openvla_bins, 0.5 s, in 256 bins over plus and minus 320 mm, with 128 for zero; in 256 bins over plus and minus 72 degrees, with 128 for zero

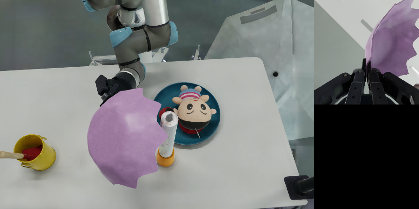R -129 -2 644, -18 38 -91, 74 66 13, 5. Camera 887, 1 -46 -89

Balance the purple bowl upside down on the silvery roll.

154 118 130 114 90 150 0
